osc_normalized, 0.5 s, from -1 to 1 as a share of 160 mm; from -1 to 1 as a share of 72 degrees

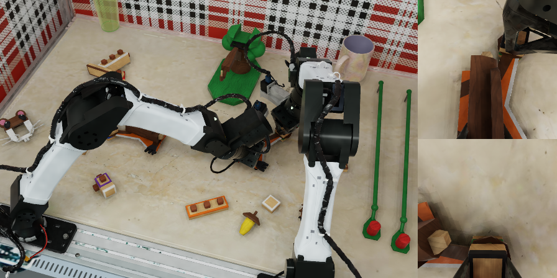R 429 -193 34, 14 19 -97, 82 -57 1, 31. L 341 -122 38, 66 -21 -72, -31 -95 0, 27. Camera -397 -216 952, 62 17 -77, 27 -96 0

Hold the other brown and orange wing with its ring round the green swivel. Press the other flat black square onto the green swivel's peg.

[-0.006, -0.004, 0.008, 0.005, 0.008, 0.000, 0.08, 0.000, 0.000, 0.000, 0.000, 0.000, 0.000, 1.00]
